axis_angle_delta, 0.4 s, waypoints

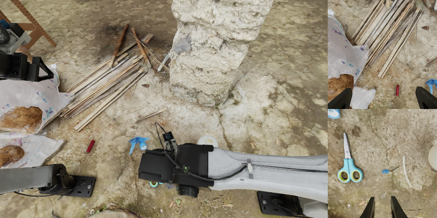R 70 -13 99, 22 4 -97, 40 -91 5, 25. L 279 443 309, 50 -1 -87, -2 -100 0, 92. Camera -24 8 622, 53 7 -84, 8 -100 -4

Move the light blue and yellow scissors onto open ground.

right position: -1.5 3.5 -3.0; rotation: 0.66 0.65 0.39 2.2; gripper: 2.4
